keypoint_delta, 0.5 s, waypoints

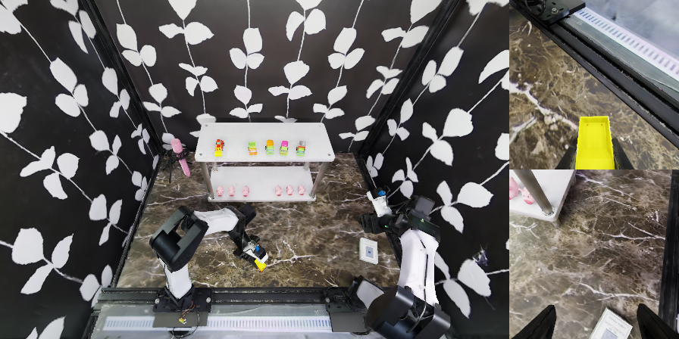R 433 726 362, -17 77 62, 96 0 27, 76. L 25 854 229, 56 62 -55, -69 -2 -72, 26. Camera 906, 1 78 63, 100 -1 0

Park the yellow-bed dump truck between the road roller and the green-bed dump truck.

R500500500496500499504500501 L431375482569506585517512600
